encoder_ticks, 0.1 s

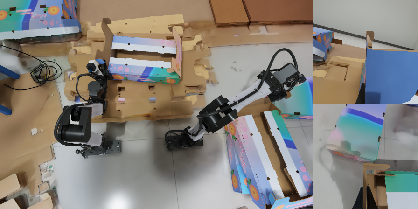R joints -64 95 92 -45 17 11, 151 -655 265, 2 -70 -71, -99 -11 8, 3. L joints -8 86 23 71 -2 -15, 406 179 234, 99 -10 14, -14 -96 26, 3. Camera -151 -29 1017, 36 -6 -93, -8 -100 3
1316,3128,3098,1530,2241,2176,3,1957,3032,2313,2851,2028,1881,3

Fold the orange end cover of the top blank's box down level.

1312,3110,3073,1545,2220,2183,0,1955,3025,2315,2842,2018,1883,0
